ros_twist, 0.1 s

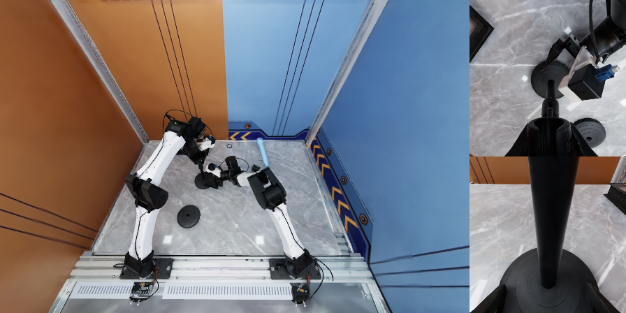R 422 101 28, 1 95 -31, 100 -1 1, 79. L 425 119 189, 15 -8 -98, -73 -68 -5, 37. Camera -56 -62 796, 64 0 -77, 0 -100 0

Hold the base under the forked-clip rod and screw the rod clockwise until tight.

right_twist: {linear: {x: 0.000, y: 0.000, z: 0.000}, angular: {x: 0.00, y: 0.00, z: 0.00}}
right_gripper: {position: 0.079}
left_twist: {linear: {x: 0.000, y: 0.004, z: -0.002}, angular: {x: 0.00, y: 0.00, z: 0.00}}
left_gripper: {position: 0.036}
